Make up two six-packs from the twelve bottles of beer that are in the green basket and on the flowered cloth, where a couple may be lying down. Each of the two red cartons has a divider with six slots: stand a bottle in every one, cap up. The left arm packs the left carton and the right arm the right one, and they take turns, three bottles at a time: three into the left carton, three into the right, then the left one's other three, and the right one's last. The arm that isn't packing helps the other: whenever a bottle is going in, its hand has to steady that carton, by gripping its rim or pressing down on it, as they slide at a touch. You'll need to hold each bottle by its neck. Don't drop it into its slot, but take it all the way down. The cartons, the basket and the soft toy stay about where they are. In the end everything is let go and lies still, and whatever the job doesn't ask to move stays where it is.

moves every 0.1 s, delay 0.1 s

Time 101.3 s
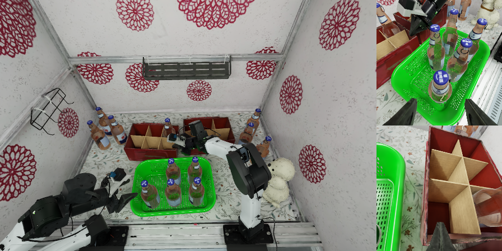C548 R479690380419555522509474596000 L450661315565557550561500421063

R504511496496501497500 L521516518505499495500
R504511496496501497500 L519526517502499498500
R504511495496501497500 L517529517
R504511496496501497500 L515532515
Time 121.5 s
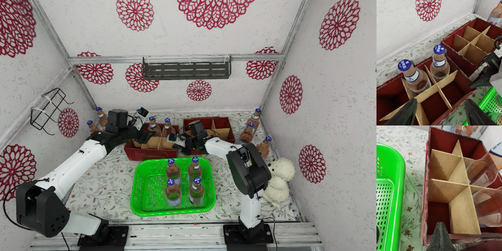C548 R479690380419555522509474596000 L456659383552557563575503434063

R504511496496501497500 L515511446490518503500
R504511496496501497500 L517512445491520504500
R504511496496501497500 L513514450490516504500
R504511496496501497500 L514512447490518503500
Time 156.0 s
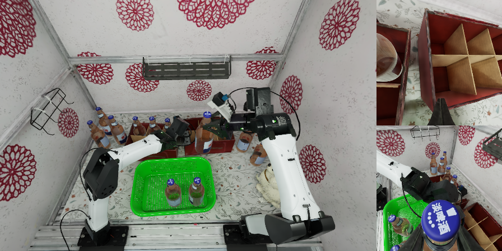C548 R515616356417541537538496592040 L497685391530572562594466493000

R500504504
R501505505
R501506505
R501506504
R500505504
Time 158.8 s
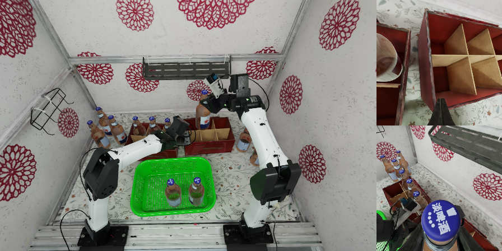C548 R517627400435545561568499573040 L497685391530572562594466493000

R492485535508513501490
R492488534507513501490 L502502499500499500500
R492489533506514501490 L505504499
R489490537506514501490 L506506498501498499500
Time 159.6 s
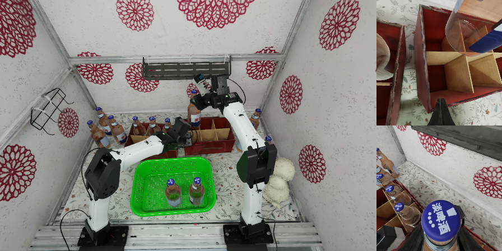C548 R506640417442551563575504566040 L500686390532572562593465492000

R496479521509510501490 L498512501
R499475517510509501490 L498511501
R502474514511509501490 L498512500
R504474512512508502490 L497514500
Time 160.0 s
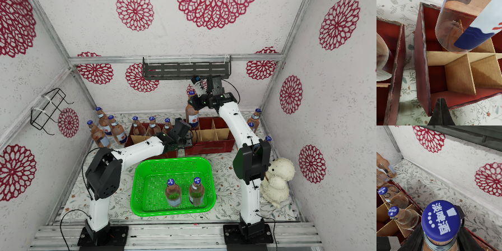C548 R504644420444553563577505564040 L500688391532571562593465493000

R504474512513508502490 L497514499
R505478510511508501490 L497514499500498501500
R506481506509508501490 L496516499
R506480504508508501490 L495518498498498502500
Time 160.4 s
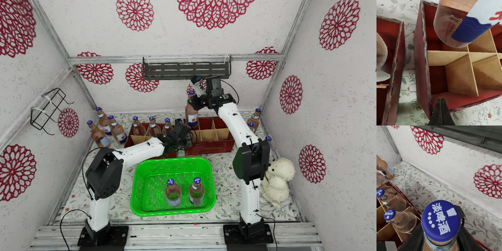C548 R504645422444552565577504564040 L500689391532571563593464493000

R506479504509507501490 L495519497498498503500
R506474504509507501490 L495519496497499503500
R506468504511507501490 L494519496497499503500
R505465504511507501490 L494519495497499503500
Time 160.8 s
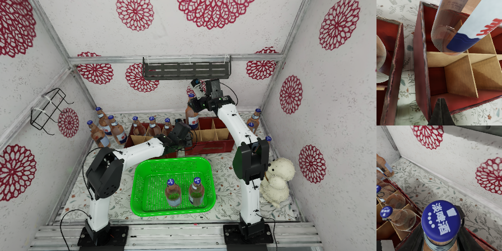C548 R504649422444554564577505563040 L500689392532570564593464493000

R506466504511507501490 L494519495497499503500
R506466504511507501490 L494519495496499504500
R506466504511507501490 L494519494496499504500
R506467503510507501490 L493518494496499504500
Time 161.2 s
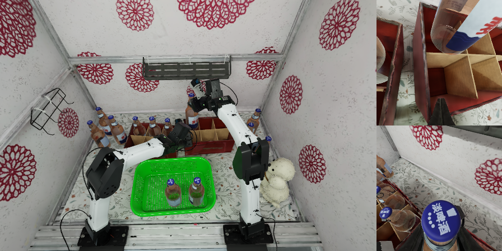C548 R504648422445553565578504563040 L500689392533569565593463493000

R505469501509505501490 L494518494496499504500
R504474499507504501490 L494518493495499504500
R503481499506502501490 L494517493495500504500
R501491501503501500490 L494516493495500504500
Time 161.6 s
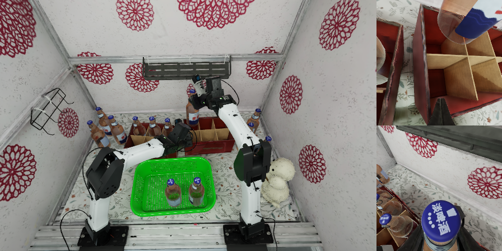C548 R505641422448548570581501559040 L500689392533568566592462493000

R499501503 L495516493495500504500
R499507504 L494516493495500505500
R498508504 L494516493495500505500
R499507504 L494516493495500505500
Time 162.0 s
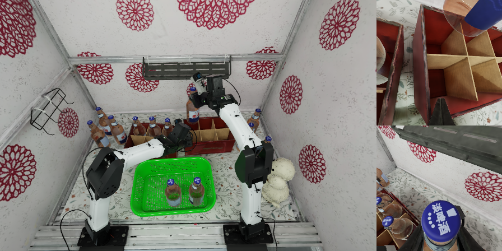C548 R505638422448546572581500558040 L500689392533568566592462493000

R499507504 L494515493495500505500
R498509505500500500490 L494516493495500505500
R497511506501500500490 L494516493495500505500
R496515506 L495516493495500505500
R495519505 L494516493495500505500
R496519503 L494515493495500505500
R496516503 L494516493495501505500
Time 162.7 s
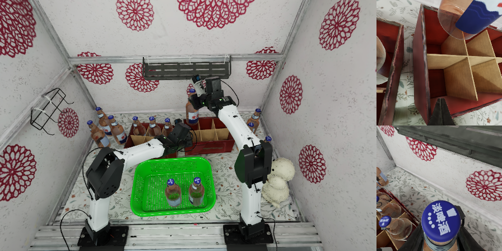C548 R504642422448547572581499559040 L500689392533568566592462493000

R498511502 L494516493495501505500
R499506503503500501490 L495516493495501505500
R500504503504500502490 L494516493495500505500
R500503502504500502490 L495516493495500505500
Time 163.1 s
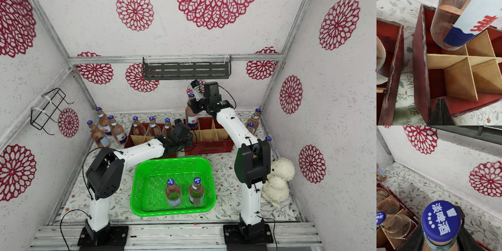C548 R504649423449549571581500559040 L500690392533568566592462493000

R500504501504500502490 L495516493495500505500
R501502500503500502490 L494516493495500505500
R501497499504500502490 L494516493495501505500
R500494499504500502490 L495515493495501505500
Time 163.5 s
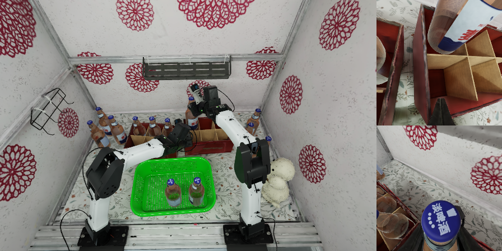C548 R504655423449549570581500559040 L500690392533568566592462494000

R500493498504500502490 L495516493495501505500
R501493498503500501490 L494516493495500505500
R501494497503500501490 L495516493495500505500
R501492497503500501490 L495516493495500505500
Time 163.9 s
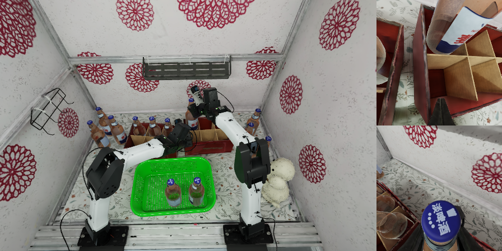C548 R504657423449549570581500559040 L500690392533568566592462494000

R501491497503500501490 L494515493495501505500
R501489497503500501490 L494516493495501505500
R501487497503500501490 L495516493495501505500
R501487497503500501490 L495515493495500505500
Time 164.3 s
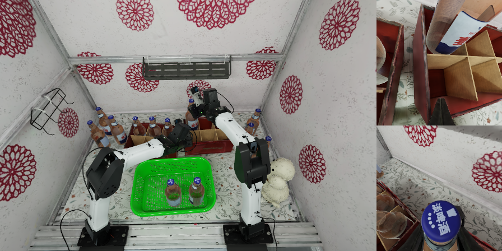C548 R504658423449549570581500559040 L500690392532568566592462494000

R501487497503500501490 L495516493495500505500
R501488497503500501490 L495515493495500505500
R501488497503500501490 L494516493495501505500
R500488498503500501490 L494516493495501505500
R500490500503500501490 L495516493495501505500
R499494501 L495516493495500505500
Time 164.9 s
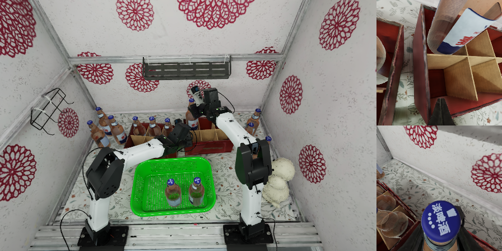C548 R504656422449548571581500559040 L500690392532568566592462494000

R499499502 L494516493495500505500
R499500503 L494516493495501505500
R499501503 L494516493495501505500
R498503507502500501490 L495516493495501505500
R497506510503500502490 L494516493495500505500
R496515511504500502490 L495516493495500505500
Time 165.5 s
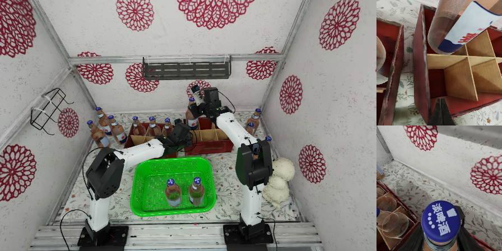C548 R504654422448547572581499559040 L500690392532568566592462494000

R496525512504500502490 L494516493495501505500
R497535510 L495516493495501505500
R498540509 L495516493495501505500
R498541509 L495516493495501505500
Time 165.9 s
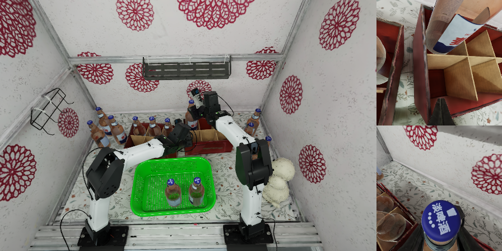C548 R504660423448545573581499559040 L500689392532568566592462494000

R497541509501500500490 L495516493495501505500
R497539509 L495516493495501505500
R497539509500500500490 L495516493495501505500
R497537509 L495516493495501505500
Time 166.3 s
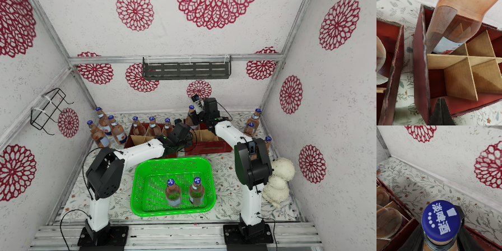C548 R504668422448545573581499559040 L500689392532568566592462494000

R498536508 L495516493495501505500
R498535507498500499490 L495516493495501505500
R498534506497500499490 L495516493495501505500
R500544503492500497490 L495515493495501505500
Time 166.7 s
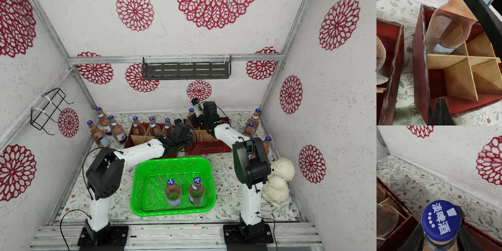C548 R504673422448545573581499559040 L500689392532568566592462494000

R502555498488501496490 L495516493495501505500
R503557497487501495490 L495516493495501505500
R503552496488501496525 L495516493495501505500
R503544496490500496525 L495516493495501505500
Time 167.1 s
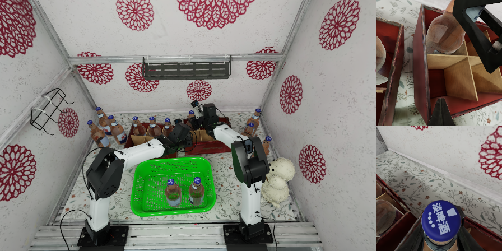C548 R504678422449547572581500558040 L500689392532568566592462494000

R505527494493500498522 L495516493495501505500
R510530484488499496500 L495516493495501505500
R513535479485499495500 L495516493495501505500
R515543477482500494500 L495516493495501505500
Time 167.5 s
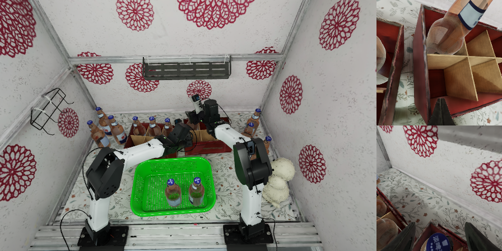C548 R503661424445529578581494559063 L500689392532568566592462494000

R519554472474500491500 L495516493495501505500
R519576478469501489500 L495516493495501505500
R517593484466501488500 L494516493495501505500
R513607489464501488500 L495515493495501505500
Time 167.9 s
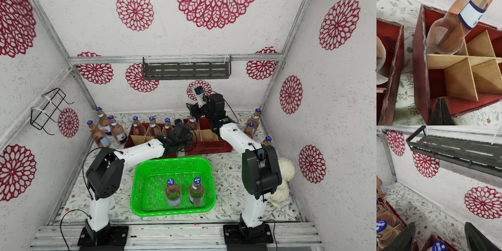C548 R504643419443518580580490559063 L500689392532568566592462494000

R511613492463501488500 L495516493495501505500
R511611492464502488500 L495516493495501505500
R511610493465502488500 L495516493495501505500
R510607493466502488500 L495516493495501505500
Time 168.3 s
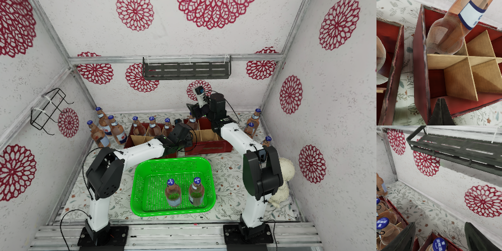C548 R505645418443520579580491560063 L500689392532568566592462494000

R509599493468502489500 L495516493495501505500
R507582491472501491500 L495516493495501505500
R511544480476501492500 L495516493495501505500
R516516468482501494500 L495516493495501505500
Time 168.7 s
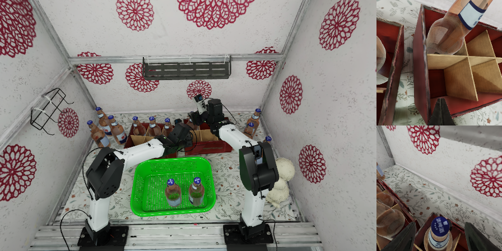C548 R506663418445537575580496560063 L500690392532568566592462494000

R519495459487500496500 L495516493495501505500
R520480453492499498500 L495516493495501505500
R519478449493499498500 L495516493495501505500
R517487447492498498500 L495516493495501505500
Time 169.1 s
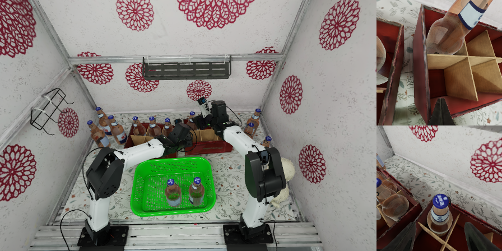C548 R512661410448544573581498559063 L500690392532568566592462494000

R516499445489498498500 L495516493495501505500
R514505444488498498500 L495515493495501505500
R513506443488498498500 L495515493495501505500
R511505442489497498500 L495516493495501505500
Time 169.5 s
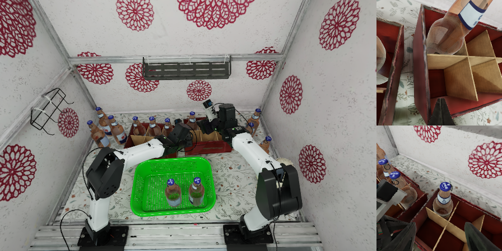C548 R517657397448545572581498559063 L500690392532568566592462494000

R507505441490497498500 L495516493495501505500
R503508440490497497500 L495516493495501505500
R500510441490497497500 L495516493495501505500
R498513442489497497500 L495516493495501505500
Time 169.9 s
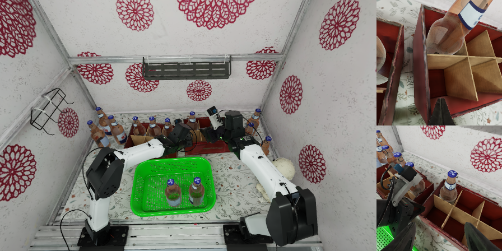C548 R520654383447546571580498560063 L500690392532568566592462494000

R495514442490497497500 L495516493495501505500
R495516442489497497500 L494516493495501505500
R496516441489497497500 L495516493495501505500
R497516442490497497500 L495516493495501505500
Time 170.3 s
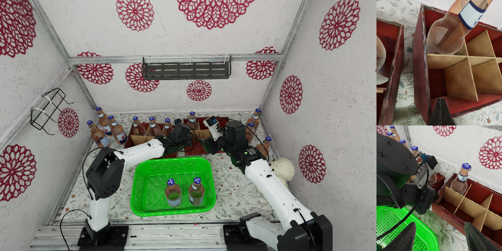C548 R518654368445547568577497564063 L500690392532568566592462494000

R498517443490497497500 L495516493495501505500
R499518443490497497500 L495516493495501505500
R501519444490497496500 L495515493495501505500
R503520444490497496500 L495516493495501505500
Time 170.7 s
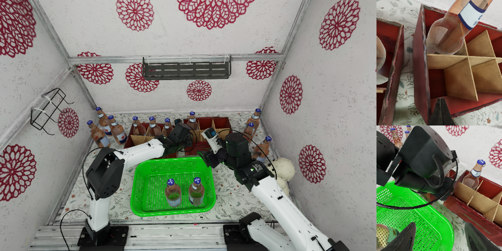C548 R515653353440547565572497569063 L500690392532568566592462494000

R505522444490496496500 L495516493495501505500
R508523445490496496500 L495516493495501505500
R509524449490496496500 L495516493495501505500
R509523461490498495500 L495516493495501505500
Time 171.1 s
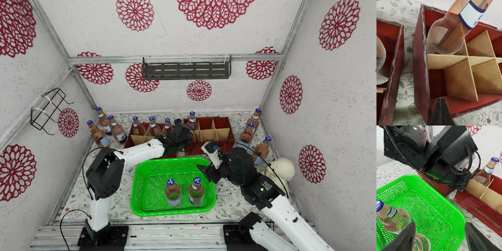C548 R514654337435545561567497574063 L500690392532568566592462494000

R510522467491498495500 L495516493495501505500
R510523471491498495500 L495516493495501505500
R511522470492498495500 L495516493495501505500
R510519472493498496500 L495516493495501505500
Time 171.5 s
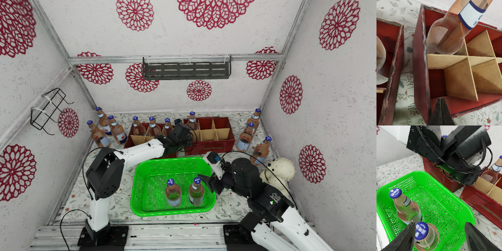C548 R514655329432544558564497577063 L500690392532568566592462494000

R509518476493498495500 L495516493495501505500
R510519480492499495500 L495516493495501505500
R510518482492500495500 L495516493495501505500
R510518482493499495500 L494516493495501505500
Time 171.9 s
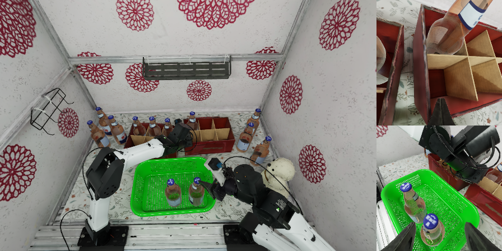C548 R515655324429544556561497579063 L500690392532568566592462494000

R509517481493499495500 L495516493495501505500
R509517482493499495500 L495516493495501505500
R509517485493500495500 L495516493495501505500
R510517490493501495500 L495515493495501505500
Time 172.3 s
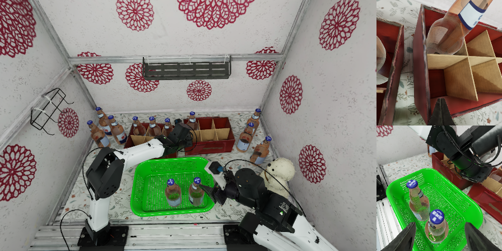C548 R515655321428543554558497581063 L500690392532568566592462494000

R510517492493502495500 L495516493495501505500
R509516492493502495500 L495516493495501505500
R509516492493501495500 L495515493495501505500
R509515492494501495500 L495516493495501505500
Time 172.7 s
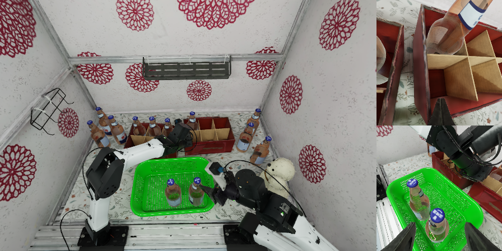C548 R515656320428544554559497581063 L500690392532568566592462494000

R508514492494501495500 L495516493495501505500
R506512494495501496500 L495516493495501505500
R504509495496500497500 L495516493495501505500
R503505498 L495516493495501505500
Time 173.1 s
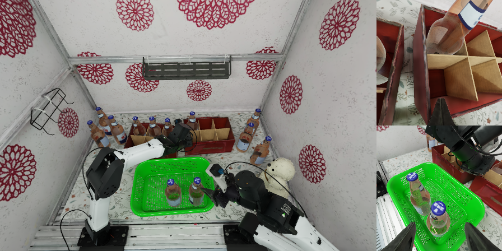C548 R516659319430548553559499580063 L500690392532568566592462494000

R502502499 L495516493495501505500
L495516493495501505500
L495516493495501505500
R499498500 L495516493495501505500
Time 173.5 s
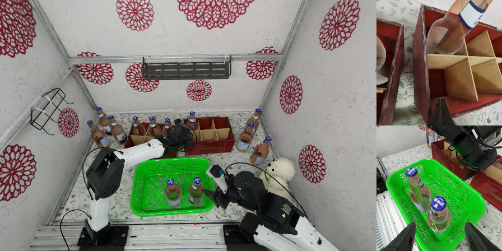C548 R517660318431550552560499580063 L500690392532568566592462494000

R499498500 L495516493495501505500
R499498500 L495515493495501505500
R499498500 L494516493495501505500
R499498500 L495516493495501505500
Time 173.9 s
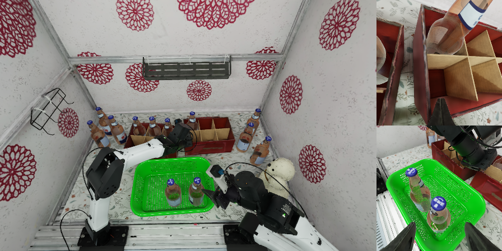C548 R517660318431550552560500580063 L500690392532568566592462494000

L495516493495501505500
L495516493495501505500
L495516493495501505500
L495516493495501505500
L495516493495501505500
L495516493495501505500
L495516493495501505500
R489504509503501503500 L495516493495501505500
R478510518506502506500 L495516493495501505500
R478512518505502506500 L495516493495501505500
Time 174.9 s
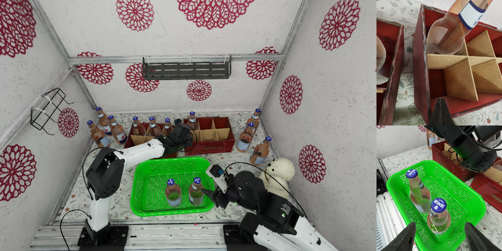C548 R516661319429548552559499581063 L500690392532568566592462494000

R480519518503502504500 L495516493495501505500
R481522518501502503500 L495516493495501505500
R483524515 L495516493495501505500
R487529510498502499500 L495516493495501505500
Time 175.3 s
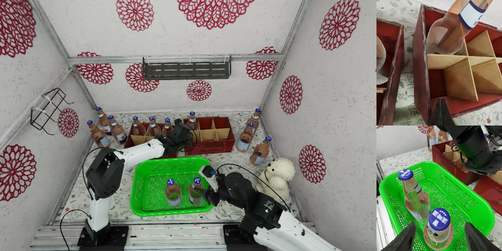C548 R510669323429546553558498581063 L500690392532568566592462494000

R491527506497502498500 L495516493495501505500
R494518504498502499486 L495516493495501505500
R498510504498502499486 L495515493495501505500
R499504503499502500493 L495516493495501505500
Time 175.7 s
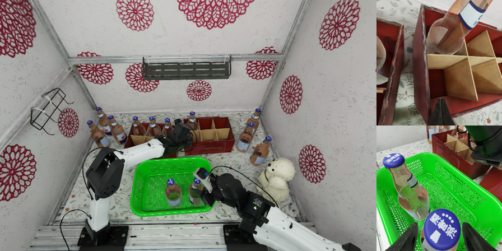C548 R507677325430549551558498581054 L500690392532568566592462494000

R499502502 L495516493495501505500
R500503502 L495516493495501505500
R500504502 L495516493495501505500
R500504501499502500460 L495515493495501505500
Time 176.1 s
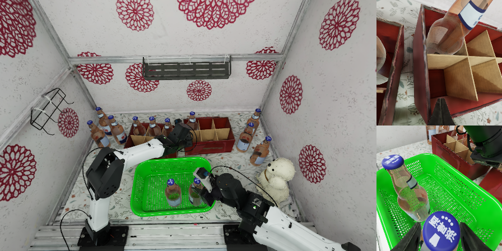C548 R507676325430549552558498581050 L500690392532568566592462494000

R501503501499501500460 L495516493495501505500
R501503501499501499462 L495516493495501505500
R501502501499501500463 L494516493495501505500
R501502500499501500463 L495516493495501505500
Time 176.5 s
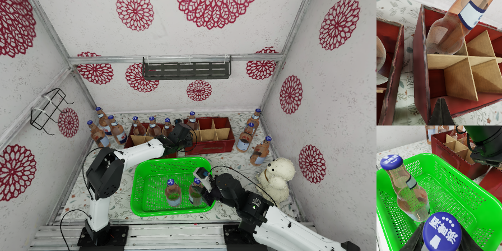C548 R507677325430549552559498581037 L500690392532568566592462494000

R497484503504501506490 L495516493495501505500
R493465506509500512490 L495516493495501505500
R491448506512500515490 L495516493495501505500
R490430507514499518490 L495516493495501505500
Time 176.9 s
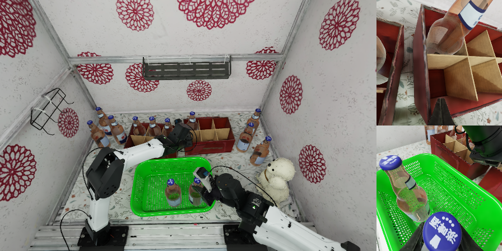C548 R507676326430549552559499580037 L500690392532568566592462494000

R493417505511500514490 L495516493495501505500
R493418505511500514490 L495516493495501505500
R492419505513499516490 L495516493495501505500
R489423507516499519490 L495516493495501505500
R488426508517498520490 L495516493495501505500
